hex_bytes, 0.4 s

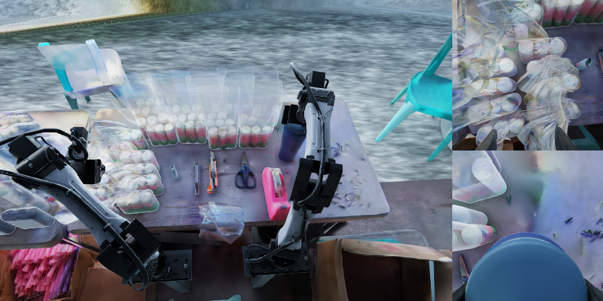R 259 748 589, 6 92 39, 98 1 -19, 89. L -385 672 362, 2 84 54, 100 0 -3, 50. Camera 953, 0 85 53, 100 0 0

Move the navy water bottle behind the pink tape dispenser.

80D804802800800800794800800800800800800739
